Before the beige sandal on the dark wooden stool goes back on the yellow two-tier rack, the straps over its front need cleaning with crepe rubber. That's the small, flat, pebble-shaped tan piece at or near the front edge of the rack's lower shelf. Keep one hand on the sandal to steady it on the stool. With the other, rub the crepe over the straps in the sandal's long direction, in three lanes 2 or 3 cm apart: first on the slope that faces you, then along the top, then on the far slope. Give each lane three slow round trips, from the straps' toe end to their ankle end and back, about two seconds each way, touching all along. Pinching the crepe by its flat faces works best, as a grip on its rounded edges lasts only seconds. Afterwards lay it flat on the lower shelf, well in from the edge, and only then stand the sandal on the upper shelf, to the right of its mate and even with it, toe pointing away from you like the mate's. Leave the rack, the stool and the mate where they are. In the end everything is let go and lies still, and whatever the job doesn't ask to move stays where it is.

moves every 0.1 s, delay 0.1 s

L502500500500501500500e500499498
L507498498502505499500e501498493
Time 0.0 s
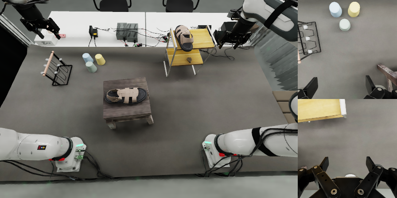C566 R620632393499600493600501500089e628569279 L365621390500600496600500497089e366570275

L516496496504511498500e501496486
L526494493507518496500e501494475
L536491486509524493500e498491463
L544489479512530491500e493490452
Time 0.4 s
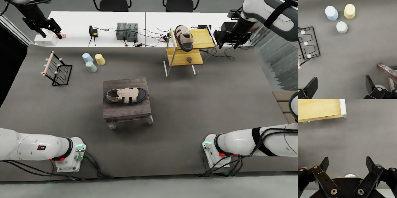C566 R620632393499600493600501500089e628569279 L369621391500600499599499486089e366569274

L548489472514534488500e486490443
L550491467515538485500e475492438
L552496462516541482500e464495438
L553501459517543480500e453500441
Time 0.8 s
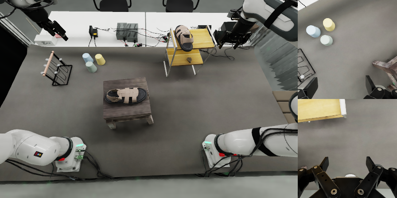C566 R620632393499600493600501500089e628569279 L383617387511599510588495453089e364567263

L556508457517543477500e443505447
L559514454517543475500e434511455
L561520451516543473500e427517466
L563525448515542472500e423522477
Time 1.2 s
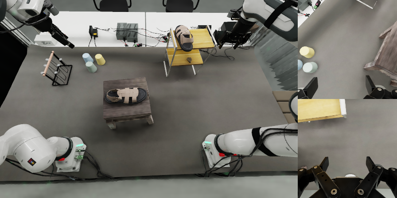C566 R620632393499600493600501500089e628569279 L398619379534593516558493419089e352568251

L564528446513539472500e422527489
L564528444511536472500e424531499
L562527443509533473500e429533507
L557523445508529475500e436533512
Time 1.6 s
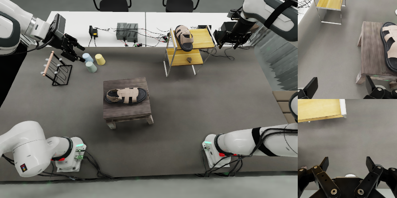C566 R620632393499600493600501500089e628569279 L416630367559580508521495402089e335573249

L550518449506524477500e445532514
L540511456504518480500e455529513
L528502467503513484500e465523509
L517495479502507488500e475517504
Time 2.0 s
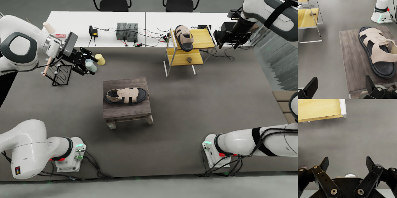C566 R620632393499600493600501500089e628569279 L429639355572570497497498400089e323579253

L510490487501504491500
L507488492501502493500
L506489494501502493500
L506489494501502494500
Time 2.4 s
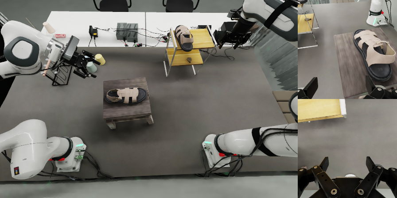C566 R620632393499600493600501500089e628569279 L431640352574567495494499400089e319581254

L506490494501501494500
L505491495500501495500
L503494495500501496500
L502497497
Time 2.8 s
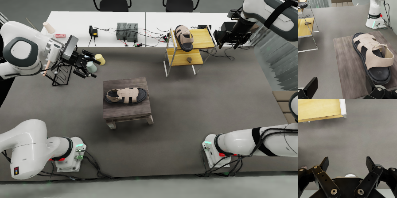C566 R620632393499600493600501500089e628569279 L432638351576564494493500400089e318582254

hold
hold
hold
hold
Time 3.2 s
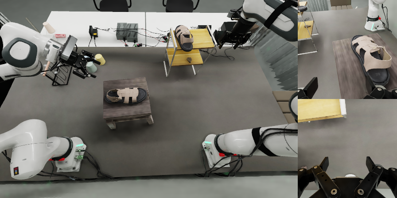C566 R620632393499600493600501500089e628569279 L433637350578562494492500400089e316583254

hold
hold
hold
hold
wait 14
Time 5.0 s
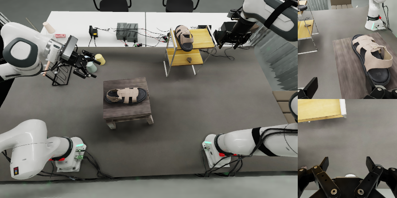C566 R620632393499600493600501500089e628569279 L433638351577563494492500400089e317583254

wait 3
R499502500501499499500
R498504501502497498500
R495510502506494494500
R493516502509491491500
R490522500512487488493
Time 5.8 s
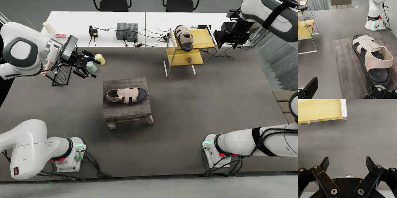C566 R619634395502600496600499502089e628569278 L433637351577563494492500400089e317583254

R488524495514484486493
R488524491515483485490
R489524489516482485500
R490524488516482485494
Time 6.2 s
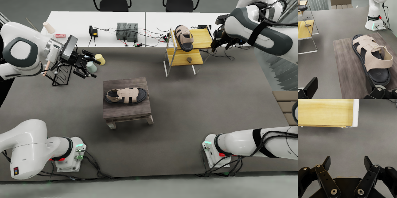C566 R614642399514598510598484515080e626568274 L433637351577563494492500400089e317583254

R490524488516483485500
R490524489516484485493
R489524490517484485500
R489523491517484485493
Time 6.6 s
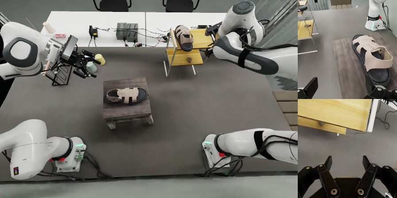C566 R610650400526592529590466529074e626567266 L433637351577563494492500400089e317583254

R489523491516484485500
R489522491516484485494
R490521492516484486500
R491520493516484486493
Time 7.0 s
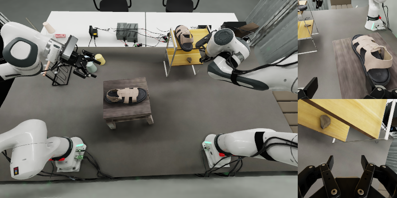C566 R605658401533581549577447536067e625567263 L433637351577563494492500400089e317583254

R492520494516484486500
R492520495516485486493
R490521496515485486500
R488523498515485487493
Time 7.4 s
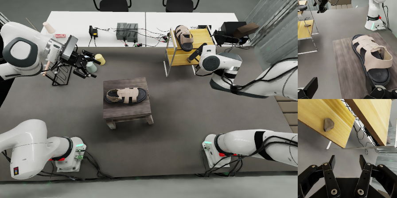C566 R602665401534565568561430537060e623567263 L433637351577563494492500400089e317583254

R486525500514484487500
R486526502514484487493
R487526503514485486500
R486525504515485486493
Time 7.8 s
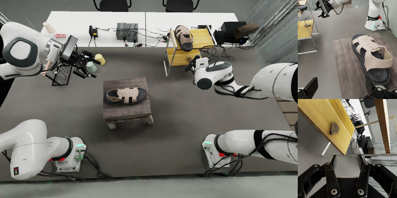C566 R598672401529549583543417534053e622568268 L433637351577563494492500400089e317583254

R485525504515485486500
R483525503515485486493
R481526502516485486500
R485518501511489491500
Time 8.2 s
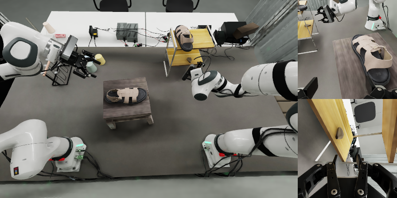C566 R594680402521531593525407526046e620569277 L433637351577563494492500400089e317583254

R485517500510489492500
R486513500510489492500
R488510500511490492500
R491509497508493495500
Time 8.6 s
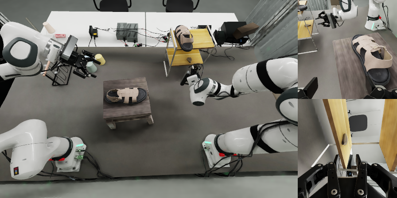C566 R591685404513519597513402518045e619572287 L433637351577563494492500400089e317583254

R491509497507493496494
R491506497506493496494
R492505497506493496494
R494506497506494496500
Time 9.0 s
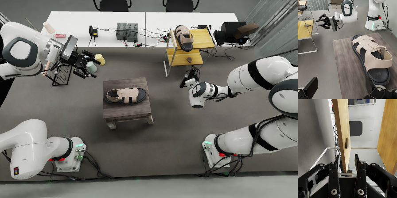C566 R588689404508513599506401512039e619575294 L433637351577563494492500400089e317583254

R496505497505495496500
R496505497505495496500
R495505497505495496500
R497502496504496497500
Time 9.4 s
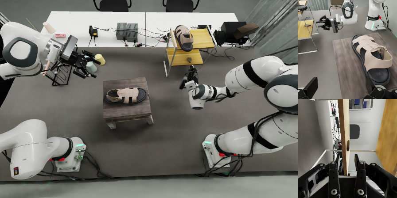C566 R587691404504509600503400508038e618577298 L433637351577563494492500400089e317583254

R498501496503497498500
R498499496502498498500
R498497496502498498500
R499496496502498498500
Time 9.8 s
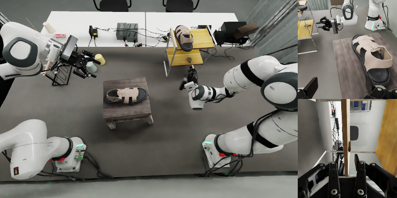C566 R586692404502507600501400507038e618578300 L433637351577563494492500400089e317583254

R499496496502498498500
R500497496
R500498496
R500498497
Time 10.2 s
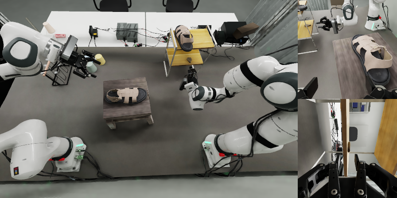C566 R586692404501506600500400506038e618578300 L433637351577563494492500400089e317583254

R500498499
R501497500
R501497500
R501497500
R500497500
R500497500
R500497500
R500498500
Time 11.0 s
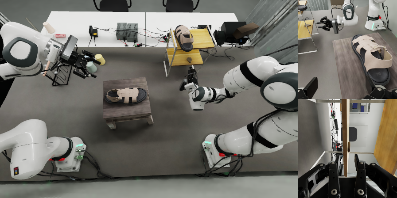C566 R586692403501505600500400505038e618578300 L433637351577563494492500400089e317583254

hold
hold
hold
hold
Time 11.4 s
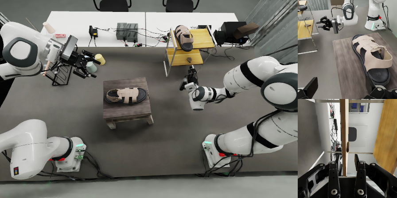C566 R586691404501505600500400505038e618578300 L433637351577563494492500400089e317583254

hold
R500500500499500499500
R500499501499499497500
R500498502498498492500
R501497503498497487500
R501496505497496482505
R502495506496496479505
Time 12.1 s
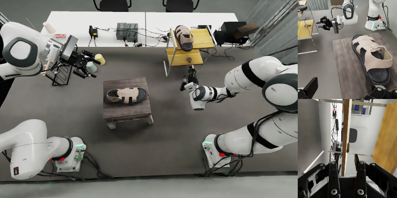C566 R586691404499507600490401507038e618577298 L433637351577563494492500400089e317583254

R501495507496495477507
R501493509496495476500
R500493510496495476505
R499494511496495476500
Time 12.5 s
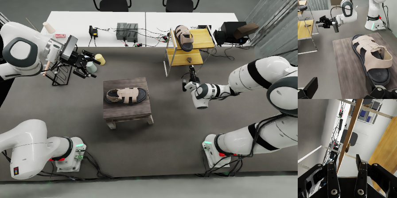C566 R587690404496512599466407510045e619575294 L433637351577563494492500400089e317583254

R498494512496494476506
R498494513496494476500
R499494513496495476506
R499494513496495475500
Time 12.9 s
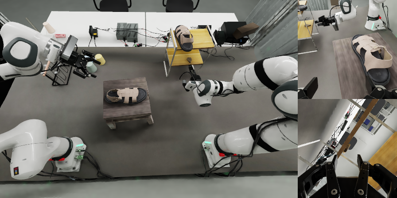C566 R587688406494517598442419511051e620573290 L433637351577563494492500400089e317583254

R498494513496495475506
R498495514496495476500
R499495514496495476506
R499495514496495476500
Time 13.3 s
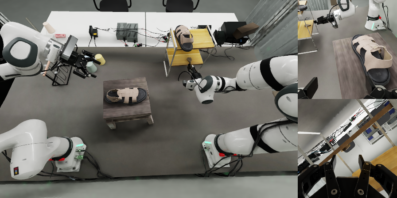C566 R587687407493523597422438509057e621572287 L433637351577563494492500400089e317583254

R499495514495495476506
R499495514495496476500
R500495514496497476506
R500495513496497477500
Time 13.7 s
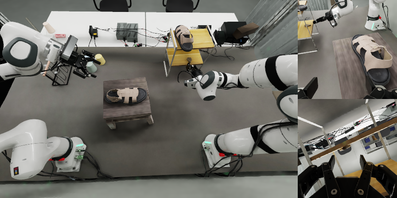C566 R587685409493529596408462505063e621571286 L433637351577563494492500400089e317583254

R500496514496497477506
R501497514495497477500
R501499520496498480500
R500502525497499483500
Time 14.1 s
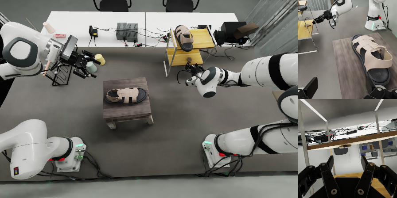C566 R587684411496533594401487500069e622571285 L433637351577563494492500400089e317583254

R500508533498500489500
R500516537497501493500
R499521535497502497500
R499526535497502499500
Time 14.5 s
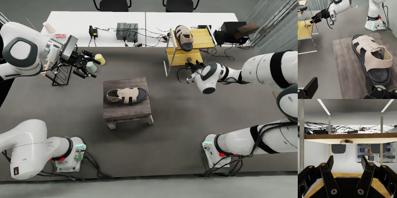C566 R587681416497534594400500498069e622572287 L433637351577563494492500400089e317583254

R499526533497502500500
R499525530498502500500
R499522528
R499519523
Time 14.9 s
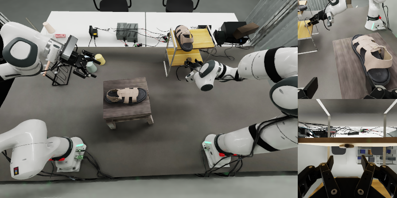C566 R587685421498535594400500498069e621574293 L433637351577563494492500400089e317583254

R499517522
R500516521
R500517522
R500517521
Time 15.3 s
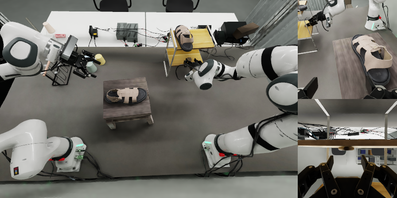C566 R587686424498535594400500498069e621575296 L433637351577563494492500400089e317583254

R500517520
R500517519
R500516517
R500515516
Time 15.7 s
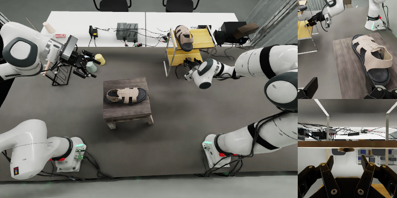C566 R587687426499535594400500499069e621576298 L433637351577563494492500400089e317583254

R501515515
R501514514
R501514513
R500514513
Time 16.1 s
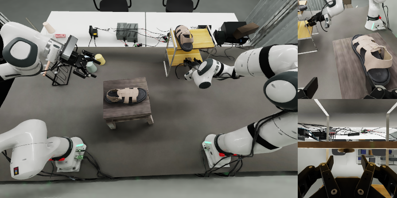C566 R587687427499535594400500499069e621577299 L433637351577563494492500400089e317583254

R500514512
R500513509
R500509505
R500503502
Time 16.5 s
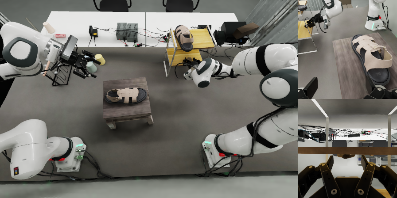C566 R587690430499536593400500499069e621579302 L433637351577563494492500400089e317583254

hold
R501499497
R501499496
R501499496
R501499496
R501499496
R501499496
R501499496
R501499496
R501499496
R501499496
R501499496
